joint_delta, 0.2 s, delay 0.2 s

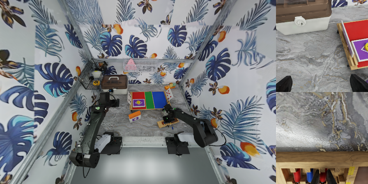R joints 18 77 35 -47 0 2, 181 -246 30, 2 1 -100, 28 -96 0, 13. L joints -5 55 62 -49 1 0, 285 278 270, 73 -7 -68, -10 -100 0, 89. Camera -122 62 899, 63 0 -78, 0 -100 1

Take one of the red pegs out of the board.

R500507495513500500501 L500500500500500500501
